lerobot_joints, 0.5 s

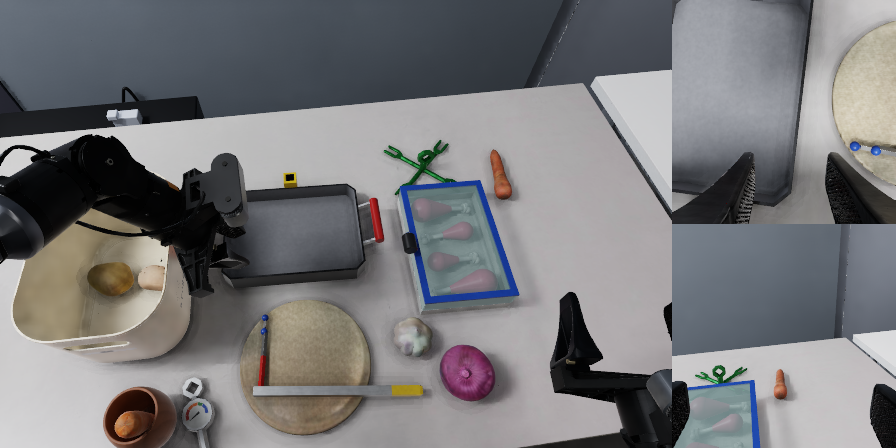R joints -6 -1 1 3 9 0, 176 -333 227, 98 -20 -4, -20 -98 -5, 100. L joints -31 111 -83 -28 56 78, 361 62 131, 9 -47 -88, -100 -6 -8, 38. Camera 60 -30 639, 53 -7 -85, -14 -99 0
{"right_j1.pos": -5.7, "right_j2.pos": -1.3, "right_j3.pos": 0.5, "right_j4.pos": 3.2, "right_j5.pos": 8.8, "right_j6.pos": -0.1, "right_grip.pos": 100, "left_j1.pos": -30.8, "left_j2.pos": 110.6, "left_j3.pos": -82.8, "left_j4.pos": -28.3, "left_j5.pos": 56.2, "left_j6.pos": 78.3, "left_grip.pos": 39}

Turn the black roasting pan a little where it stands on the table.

{"right_j1.pos": -5.7, "right_j2.pos": -1.3, "right_j3.pos": 0.5, "right_j4.pos": 3.2, "right_j5.pos": 8.8, "right_j6.pos": -0.1, "right_grip.pos": 100, "left_j1.pos": -32.0, "left_j2.pos": 116.6, "left_j3.pos": -87.2, "left_j4.pos": -31.1, "left_j5.pos": 59.1, "left_j6.pos": 82.5, "left_grip.pos": 37}
